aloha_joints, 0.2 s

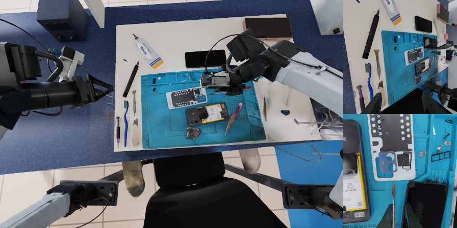R joints 35 134 112 -55 -16 -61, 388 -68 45, 2 36 -93, 99 13 7, 18. L joints 0 81 63 -46 37 -17, 321 300 180, 36 -60 -72, 0 -77 64, 56. Camera 160 100 608, 22 1 -98, 1 -100 -1
[0.003, 1.409, 1.105, -0.808, 0.643, -0.296, 0.61, 0.618, 2.345, 1.961, -0.953, -0.281, -1.063, 0.20]

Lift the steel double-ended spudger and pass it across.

[0.003, 1.409, 1.105, -0.808, 0.643, -0.296, 0.62, 0.601, 2.302, 1.898, -0.926, -0.308, -1.091, 0.19]
